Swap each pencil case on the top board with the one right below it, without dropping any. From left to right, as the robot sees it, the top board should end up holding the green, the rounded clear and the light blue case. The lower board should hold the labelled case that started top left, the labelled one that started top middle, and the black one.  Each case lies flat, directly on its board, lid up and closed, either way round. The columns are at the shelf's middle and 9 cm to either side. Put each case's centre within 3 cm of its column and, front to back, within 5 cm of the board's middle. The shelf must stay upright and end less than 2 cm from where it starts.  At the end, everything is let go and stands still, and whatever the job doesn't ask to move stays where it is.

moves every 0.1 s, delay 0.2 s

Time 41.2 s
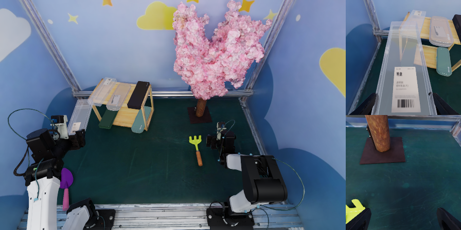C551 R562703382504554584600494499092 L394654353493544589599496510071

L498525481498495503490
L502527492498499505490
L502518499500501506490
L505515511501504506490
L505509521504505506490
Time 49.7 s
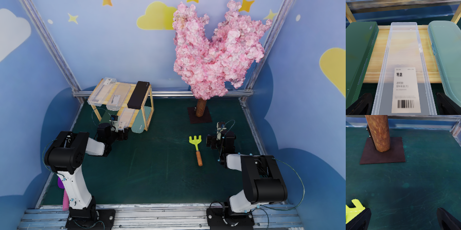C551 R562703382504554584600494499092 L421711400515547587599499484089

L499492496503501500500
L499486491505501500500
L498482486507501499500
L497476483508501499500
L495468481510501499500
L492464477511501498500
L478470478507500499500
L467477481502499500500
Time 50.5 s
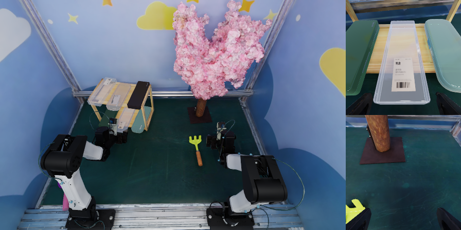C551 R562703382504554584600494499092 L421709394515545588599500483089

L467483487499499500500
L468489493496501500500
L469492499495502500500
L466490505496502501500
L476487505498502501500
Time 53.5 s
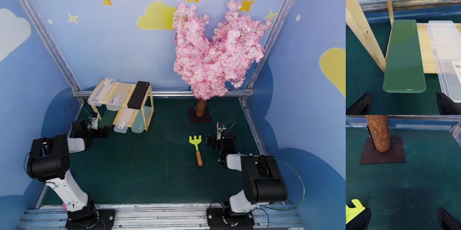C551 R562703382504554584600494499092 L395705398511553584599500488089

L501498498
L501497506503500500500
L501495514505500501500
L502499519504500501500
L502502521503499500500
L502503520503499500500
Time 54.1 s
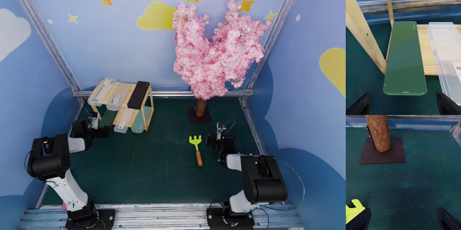C551 R562703382504554584600494499092 L395705400511552585599500487089

L501504518
L501504516
L501503515
L501500512
L501498510
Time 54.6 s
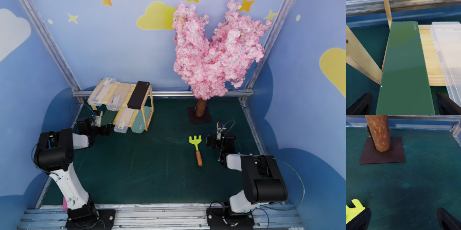C551 R562703382504554584600494499092 L396709406511551585599501487089

L501498508
L500499505501499499500
L500502501500500499500
L501503498499500499500
L501505496498500498500
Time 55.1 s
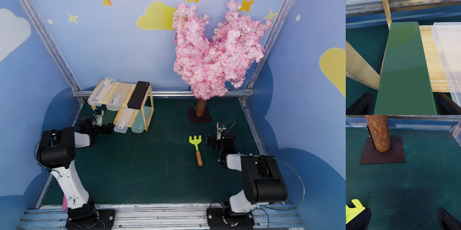C551 R562703382504554584600494499092 L396710408510551585599501487089

L501505496
L501505496
L502505496
L503505496
L503504496
L502504496
L502504496
L502504497
L503504497
L502504497
L502504497
L502504497
L502504497
L502504497
L501503497
L501503497
L501502498
hold
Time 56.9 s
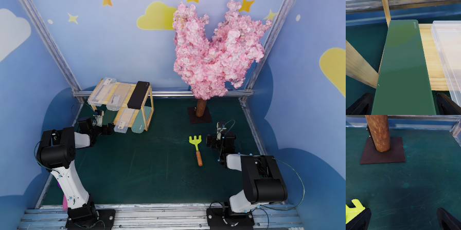C551 R562703382504554584600494499092 L396711408511552585599500487089

hold
hold
L500500500500500500460
L500500500500500500460
L500499500500500500460
L500499500500500500460
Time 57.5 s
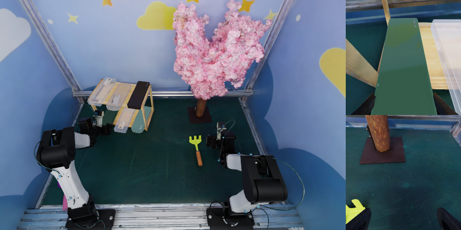C551 R562703382504554584600494499092 L396712407512552585599500487069

L500499500500500500460
L500500500500500500460
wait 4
L500488498505502499490
L500476496511504497490
L505467492515507496490
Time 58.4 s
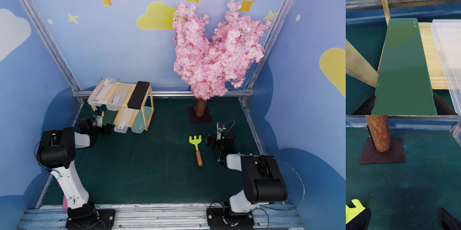C551 R562703382504554584600494499092 L397712407512552585599499487069

L506458490519509496490
L511452484516512498490
L516446480514515500490
L515445485513514502490
L514452479508516504490
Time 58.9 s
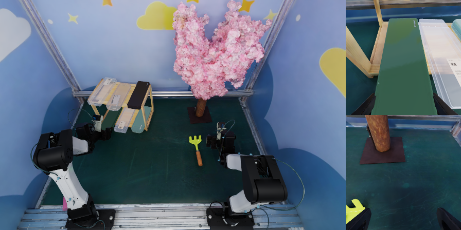C551 R562703382504554584600494499092 L400710400522547586597493478069

L514466471501517505490
L513478465496516505490
L513482461495517505490
L513485457496519505490
L513488454496519505490
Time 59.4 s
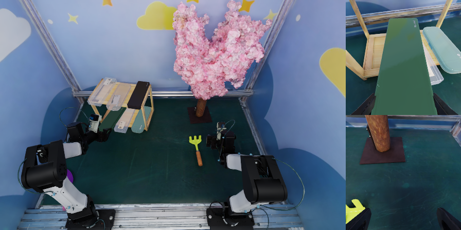C551 R562703382504554584600494499092 L405697390536546581592495462069

L514488452499520504490
L515487451501521503490
L516486450503522501490
L513487464504518500490
L514491463506517499490
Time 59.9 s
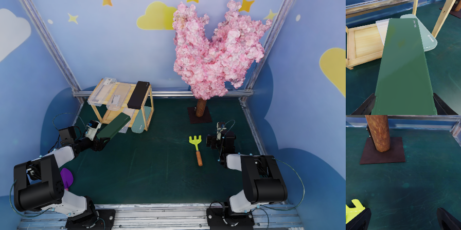C551 R562703382504554584600494499092 L409695372550553569582495444069

L515496460508518499490
L515497455509518499490
L513504460509516498490
L511512465508514497490
L509520468507513496490
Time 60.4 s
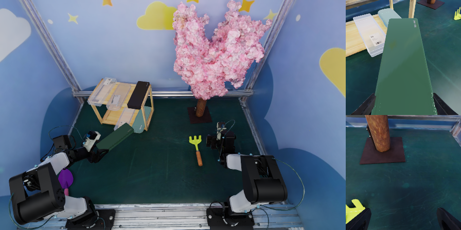C551 R562703382504554584600494499092 L412697357561551561572496431069

L508514478506510496490
L506515489506508500490
L503514499507506503490
L501517503506504504490
L499517505505503504490
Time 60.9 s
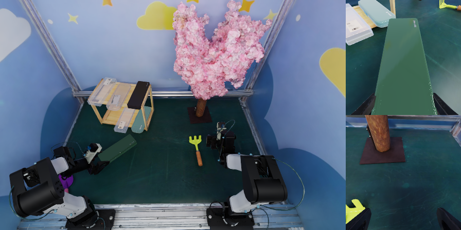C551 R562703382504554584600494499092 L414707349566551555566496425069

L498509505505502504490
L499507504503501503490
L502506502502501501490
L504508500500501499490
L504508499499500499490
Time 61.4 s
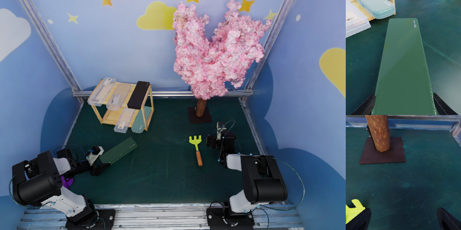C551 R562703382504554584600494499092 L413713350565552556565500424069

L503507500499500499490
L502499502501500498490
L500494504502501498490
L501493503
L501493503
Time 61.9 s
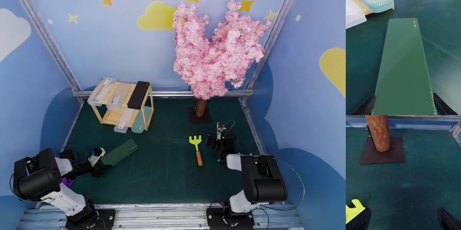C551 R562703382504554584600494499092 L414717349564553555566499424069

L501493503
L501493503
L501493503
L501493503
L501493503
L501493503
L501493503
L501494502
L502495501
L502495500
L502495501
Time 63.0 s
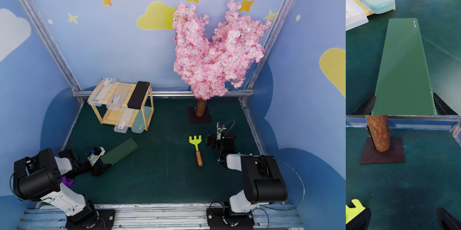C551 R562703382504554584600494499092 L413716350564553555566499424069

L502495501
L502495501
L501495501
L502495501
L502495501
L502495501503501499490
L501495501
L502495501502501499524
L502495501502501498524
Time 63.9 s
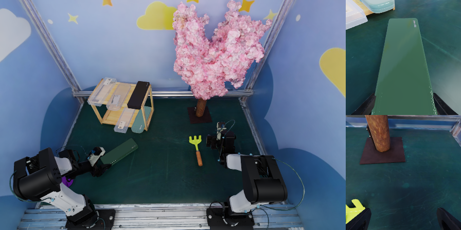C551 R562703382504554584600494499092 L413716350565553555566498424069

L502495501502501499521
L501496501
L500498500
L500498500
L499489501503500500500
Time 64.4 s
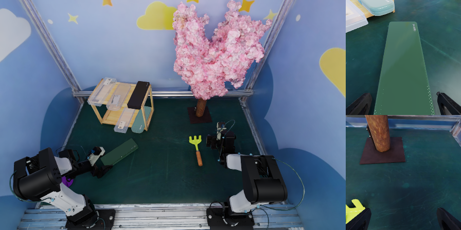C551 R562703382504554584600494499092 L414715350566552555565498424091

L497481502504500500500
L498471503503500499500
L500466502501499498500
L498461507498496499500
L497458512495494500500
L492454523494490501500
L487455531493487501500
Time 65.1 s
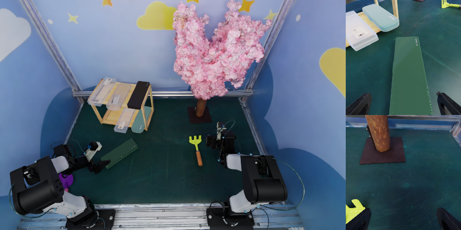C551 R562703382504554584600494499092 L412703353565549558566502425091

L482459534491483501500
L479461537491481500500
L478463539491479500500
L477464540491478500500
L476465542492477499500
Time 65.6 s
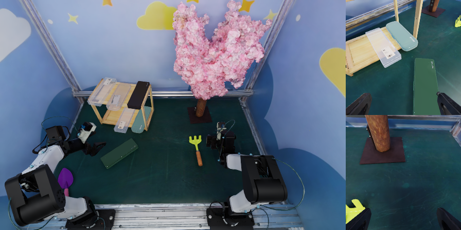C551 R562703382504554584600494499092 L408683367557551565575501434091

L474465542493477499500
L474463543495476499500
L474461544497475499500
L476462546498475499500
L477465548499474499500
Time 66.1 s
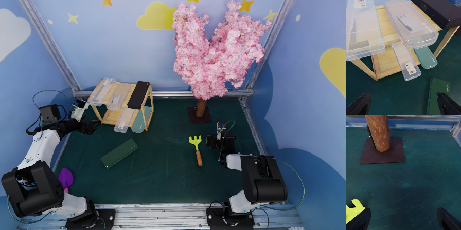C551 R562703382504554584600494499092 L400662386541552575589497454091

L481477545500478500500
L485487538501482501500
L486495532502485502500
L487494528503488504500
L487491522505490504500
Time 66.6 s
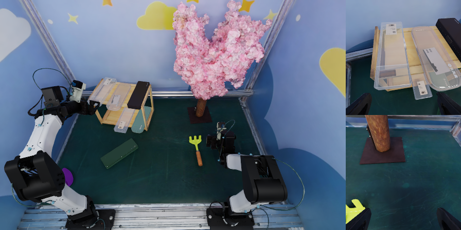C551 R562703382504554584600494499092 L398654400528552580595495470091

L489490520505492504500
L491492519505493504500
L492494519504494504500
L493496518504494504500
L492495516504494504500
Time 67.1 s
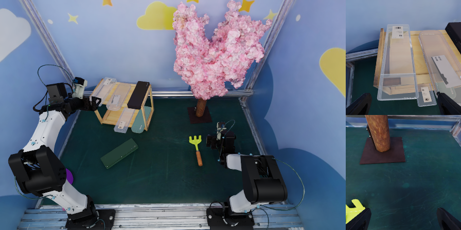C551 R562703382504554584600494499092 L397654405524553582597495475091

L492495511504495504500
L491495506503496504500
L491495504503496503500
L491495504503496503500
L492495504503496503500
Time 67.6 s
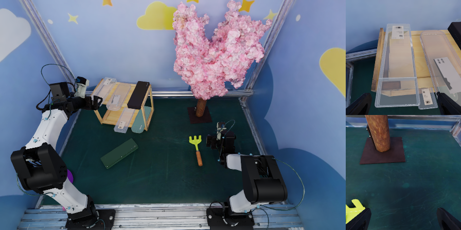C551 R562703382504554584600494499092 L398655407523553581597495476091

L492495504503497503500
L492495505503497503500
L493495505503497503500
L494495505503497503500
L493495505503497503500
L493495505503497503500
L493495504503497503500
L493495505503497503500
L493495505503497503500
L493495505503497503500
L493495504503497503500
L491496509504495505500
L490497514505494506500
L491500515505494505500
L493505515504495504500
L495507514503496503500
L496509513502496502500
L496511512501496502500
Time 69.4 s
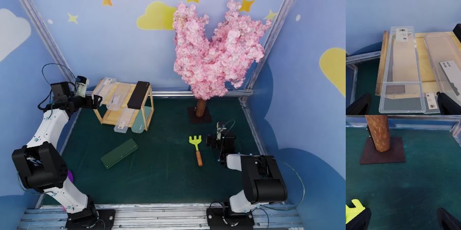C551 R562703382504554584600494499092 L396655410519552583598499478091

L496511512501496502500
L496511512501496502500
L496510512501496502500
L496508512502496502500
L495507512502497502500
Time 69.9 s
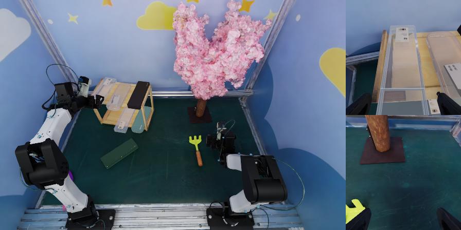C551 R562703382504554584600494499092 L397658412519552583598499479091

L495504511503497502500
L495503510502497502500
L497502505501498501500
L498501501500499501500
L498500501
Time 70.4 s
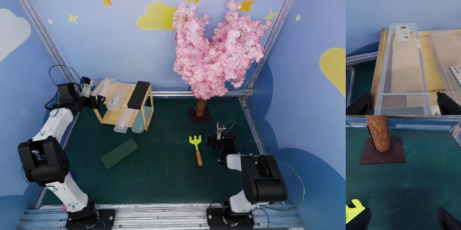C551 R562703382504554584600494499092 L397661414519552583598499479091

L498500501
L498500501
L498499502
L498499502
L498499501
L498500502
L498499502
L498499501
L498499502
L498499502
L498499502
L498499502
L498499502
L498499501501499501460
L498499501501499501460
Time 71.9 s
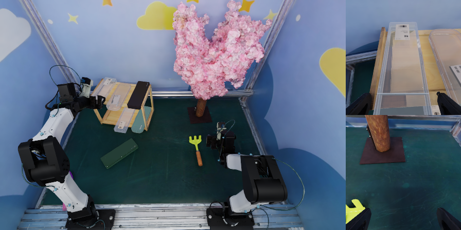C551 R562703382504554584600494499092 L397661414519553583598499479091

L498499501501499501460
L498499501501500500460
L498499501501500500460
L498499501501500500460
hold
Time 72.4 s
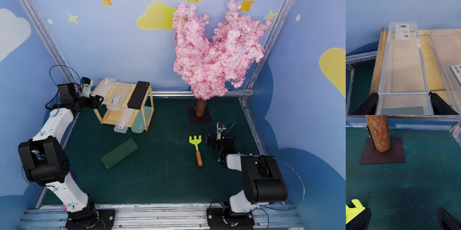C551 R562703382504554584600494499092 L397661414519553583598499479071

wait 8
L500493496501500499490
L500486490501500498490
L498476482503499497490
L497466473504498498490
L494459462504497498490
L493456456505496499490
L493461453504496498490
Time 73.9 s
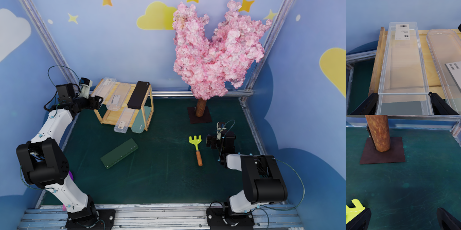C551 R562703382504554584600494499092 L397659411520552583598498478071

L493474451501496498490
L493485449498496499490
L493491448497495499490
L496494461497497499490
L496496461498497500490
